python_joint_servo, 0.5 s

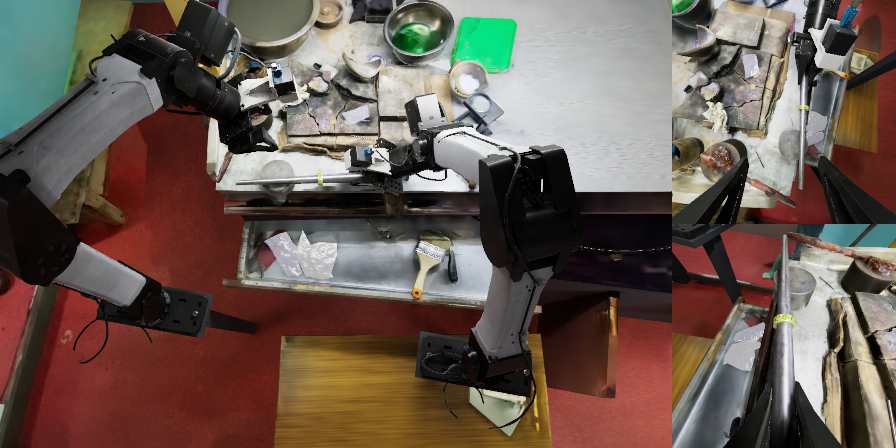R joints 22 121 72 -27 -51 -80, 328 -34 29, -15 78 -61, 96 27 10, 22. L joints -18 94 80 -56 25 47, 329 130 175, 17 -50 -85, -94 -35 2, 74. Camera -16 -50 792, 29 5 -95, 17 -99 0
right.servo_j([0.389, 2.117, 1.261, -0.467, -0.883, -1.394])
right.gripper.move(0.022)
left.servo_j([-0.309, 1.637, 1.390, -0.973, 0.436, 0.815])
left.gripper.move(0.074)

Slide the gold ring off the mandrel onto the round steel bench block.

right.servo_j([0.353, 1.865, 1.006, -0.200, -0.835, -1.328])
right.gripper.move(0.000)
left.servo_j([-0.422, 1.749, 1.456, -0.924, 0.546, 0.734])
left.gripper.move(0.055)
